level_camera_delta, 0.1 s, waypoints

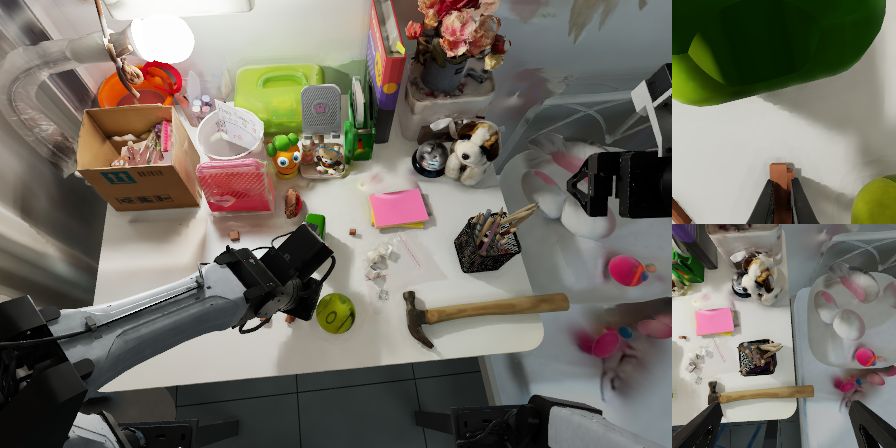R 339 412 240, -2 87 49, 100 0 4, 95. L -53 706 181, 18 96 21, 93 -10 -35, 13. Camera 721, 1 91 41, 100 -2 0

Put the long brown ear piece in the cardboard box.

R500500500 L499498498500502499487
